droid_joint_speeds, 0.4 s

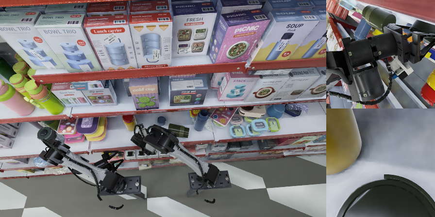R joints 56 154 73 30 31 33, 344 131 29, 73 16 -67, 22 -98 1, 81. L joints 63 154 54 -63 54 -45, 172 267 131, 46 -87 -17, 71 48 -51, 93. Camera -119 -1 1181, 50 -1 -87, -5 -100 -2

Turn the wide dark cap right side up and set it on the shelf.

[0.00, 0.00, 0.00, 0.00, 0.00, 0.00, 0.34, -0.01, -0.03, -0.02, 0.03, 0.00, -0.04, 0.00]
